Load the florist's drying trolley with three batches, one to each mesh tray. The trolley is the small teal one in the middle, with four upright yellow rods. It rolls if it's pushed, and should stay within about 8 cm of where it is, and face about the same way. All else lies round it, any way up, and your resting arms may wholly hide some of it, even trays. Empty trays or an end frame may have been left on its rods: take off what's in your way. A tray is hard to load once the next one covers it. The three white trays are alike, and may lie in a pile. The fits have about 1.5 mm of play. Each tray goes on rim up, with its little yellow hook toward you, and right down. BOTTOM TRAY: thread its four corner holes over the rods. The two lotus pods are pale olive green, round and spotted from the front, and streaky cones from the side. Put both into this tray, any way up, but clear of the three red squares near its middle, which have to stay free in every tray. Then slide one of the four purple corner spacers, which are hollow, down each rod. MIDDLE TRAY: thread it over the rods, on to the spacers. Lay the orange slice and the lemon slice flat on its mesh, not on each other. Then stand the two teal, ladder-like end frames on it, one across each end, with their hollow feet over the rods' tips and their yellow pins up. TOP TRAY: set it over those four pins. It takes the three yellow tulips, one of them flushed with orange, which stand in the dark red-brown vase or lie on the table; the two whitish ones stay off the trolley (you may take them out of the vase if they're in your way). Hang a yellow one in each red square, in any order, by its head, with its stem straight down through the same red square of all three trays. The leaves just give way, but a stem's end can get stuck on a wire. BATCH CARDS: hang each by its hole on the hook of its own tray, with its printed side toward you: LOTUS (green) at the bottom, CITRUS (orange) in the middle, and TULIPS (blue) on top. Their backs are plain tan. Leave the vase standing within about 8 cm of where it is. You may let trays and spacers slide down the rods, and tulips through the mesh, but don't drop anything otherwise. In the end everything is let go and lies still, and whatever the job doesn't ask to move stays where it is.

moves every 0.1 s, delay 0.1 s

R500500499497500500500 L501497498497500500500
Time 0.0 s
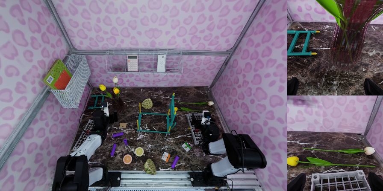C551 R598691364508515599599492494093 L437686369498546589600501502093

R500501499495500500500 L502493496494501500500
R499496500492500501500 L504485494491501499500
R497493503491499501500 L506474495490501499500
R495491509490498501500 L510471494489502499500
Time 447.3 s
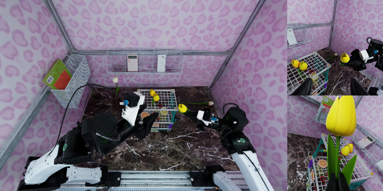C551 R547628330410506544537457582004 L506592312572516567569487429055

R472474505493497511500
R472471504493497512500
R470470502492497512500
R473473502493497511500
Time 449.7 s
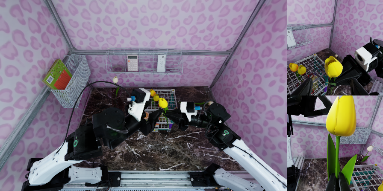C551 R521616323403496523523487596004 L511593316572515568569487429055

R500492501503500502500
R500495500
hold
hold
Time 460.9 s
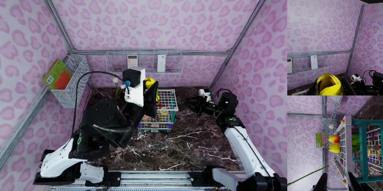C551 R555636353414513550514599498029 L506567321546491588588489453029

L498503501
L498502501
L499501501
hold
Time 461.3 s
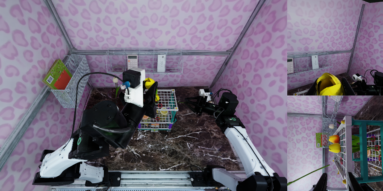C551 R556636354414513550514599499029 L506567321545491589588490454029

hold
hold
L502502501499501499500
L503504502
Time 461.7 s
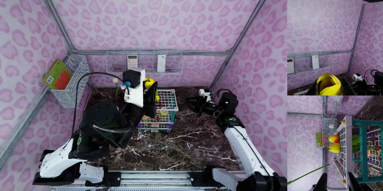C551 R555636354414513550514599499029 L506567321545491589588491454029

L505507504499502498500
L507508505499502498500
L506505504499503497500
L505503503499503497500
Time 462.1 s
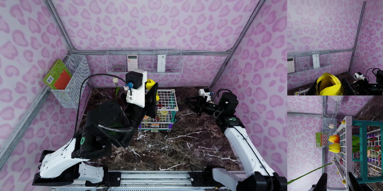C551 R556636354414513550515599500029 L507570323545492589589492455029

L504503503499502497500
L504505503498502497500
L504506503498502498500
L504506504
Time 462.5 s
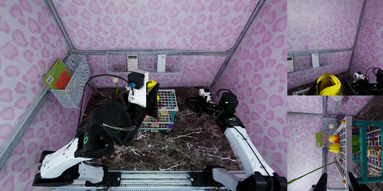C551 R556636354414513550515599500029 L508572324545493589589491454029

L503504503
L502502501
L502499500
L501498499
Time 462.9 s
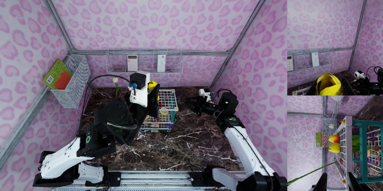C551 R556636354414513550515599500029 L508573325545494589589491454029

L501498500
hold
hold
hold
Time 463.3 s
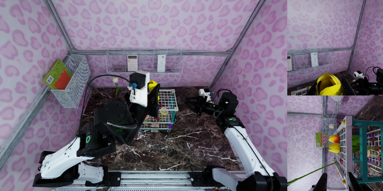C551 R556636354414513550515599500029 L508573325546494589588490454029

hold
hold
hold
hold
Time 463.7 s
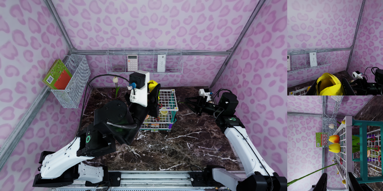C551 R556636354414513550515599500029 L509573325547493588588489453029

L500500502499501498500
L500500505498504496500
L500500509496506493500
L500501511495508492500
L499503512494508492500
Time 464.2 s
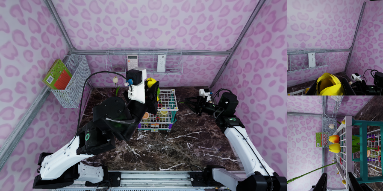C551 R556636354414513550515599500029 L508573328548492588586483452029

L499503512494507494500
L500503507495506496500
L500502505496505497500
L500502504497503498500
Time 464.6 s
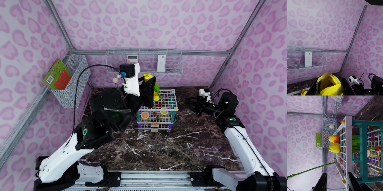C551 R556636354414513550515599500029 L506573333550493586583475450029

L498501505
L497500504
L497496503499500500500
L497494502
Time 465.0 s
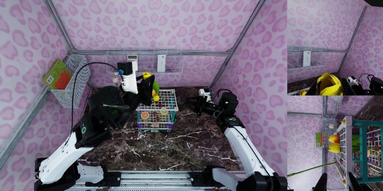C551 R556636354414513550515599500029 L505573334551493586581472449029

L499495501
L502501502
L506508503498500503500
L507509504498500503500
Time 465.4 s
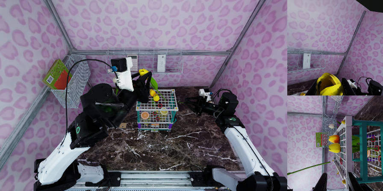C551 R556636354414513550515599500029 L502569334551491586581470449029

L507508504499500503500
L507508504499500503500
L506508503
L504506502
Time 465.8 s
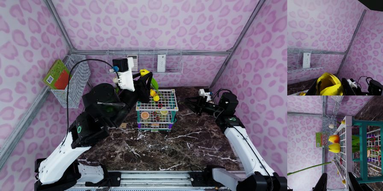C551 R556636354414513550515599500029 L503570334551492586581470449029

L503505501
L502503501
L501502501
hold
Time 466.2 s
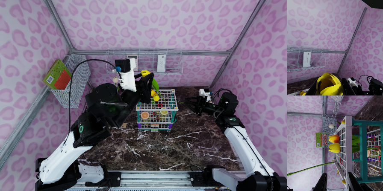C551 R556636354414513550515599500029 L504571335551493586581471449029

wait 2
L500500496501500503500
L500500493503500505500
L500500488504499508500
L498499485506499510500
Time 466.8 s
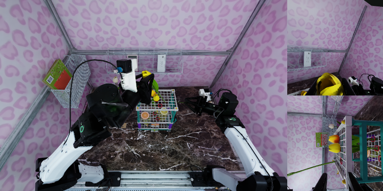C551 R556636354414513550515599500029 L505572334552494585582474449029

L496496483506499509500
L493495484506499507500
L491493486505499505500
L492495488505499503500
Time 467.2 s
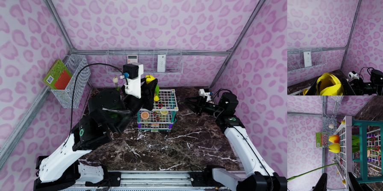C551 R556636354414513550515599500029 L507572329555495584582484445029

L493496490504499502500
L495496491503500500500
L495495494503499499500
L494497497
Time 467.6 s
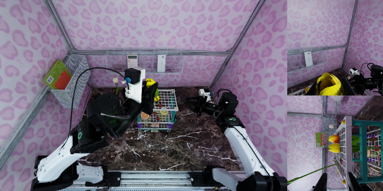C551 R556636354414513550515599500029 L507574327556496583582490444029

L493496498502499498500
L492493498502499497500
L491490497502499496500
L491490497502499496500
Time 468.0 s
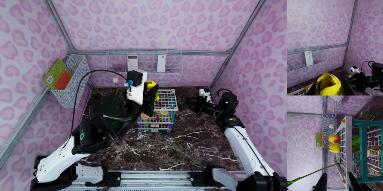C551 R556636354414513550515599500029 L508575327556496583583492444029

L491490497501499496500
L492489498501499496500
L493490498501499497500
L494491498501499497500
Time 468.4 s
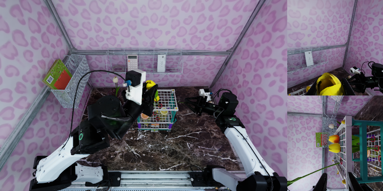C551 R556636354414513550515599500029 L507575327555496583583491444029

L495492498501499497500
L496494498
L498496499
hold
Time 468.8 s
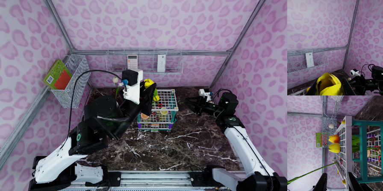C551 R556636354414513550515599500029 L506573326554493584583489445029

hold
L502502500
L502502500
L502502500
L502502500
L502502500
L502502501
L501502501
L501502501
L502502501
L501502501
L501502501
L501502501
L502502501
L504503500
L505504500500501502500
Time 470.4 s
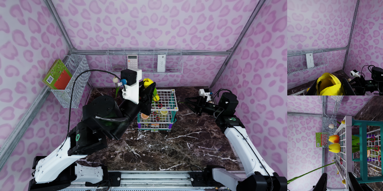C551 R556636354414513550515599500029 L505572326554493584583489446029

L506504501
L507505501
L506504501
L504503500
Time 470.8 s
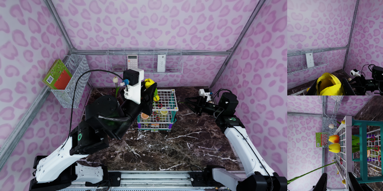C551 R556636354414513550515599500029 L506573326554494584583490446029

L503503501
L503504502
L503506503
L504507503500501499500
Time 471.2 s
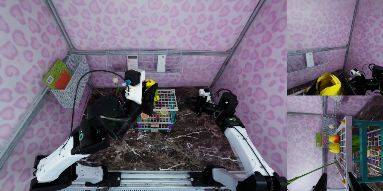C551 R556636354414513550515599500029 L507574327554494584583491446029

L503508504
L501508503
L501507503499502498500
L500506504499502498500
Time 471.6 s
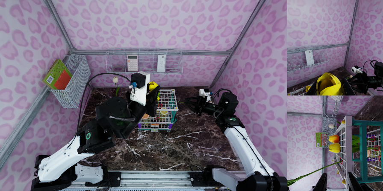C551 R556636354414513550515599500029 L510579328554497584584493446029

L503508507497502499500
L508513510494503501500
L513517516491502503500
L518521521489502505500
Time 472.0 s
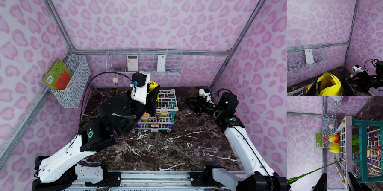C551 R556636354414513550515599500029 L510581331555499584583492445029

L518522524487502506500
L516523524487502506500
L514523523486502506500
L514525522486502506500
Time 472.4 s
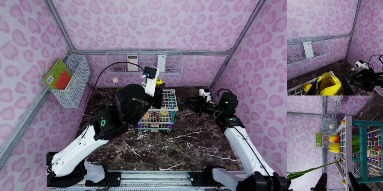C551 R556636354414513550515599500029 L516587340554511584584492447029

L514527521485502506500
L513529521485501506500
L512527520486501505500
L511524518488501504500
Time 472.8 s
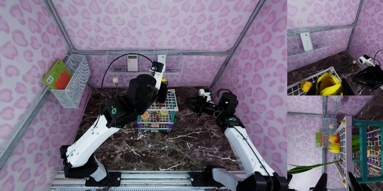C551 R556636354414513550515599500029 L521594349553525581585492448029

L507518512491501502500
L504515509494500500500
L503512507496500499500
L503510508497499498500
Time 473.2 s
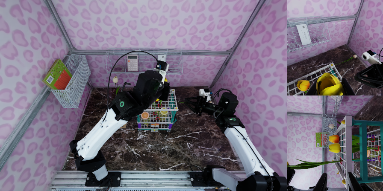C551 R556636354414513550515599500029 L524599353552533579585491448029

L502510506498499498500
L502509505498499498500
L500508503
L497502501499499498500
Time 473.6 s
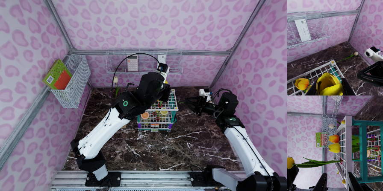C551 R556636354414513550515599500029 L525605355551537578585492448029

L495501500
L494496499500499497500
L494495499500499496500
L494491499501499496500
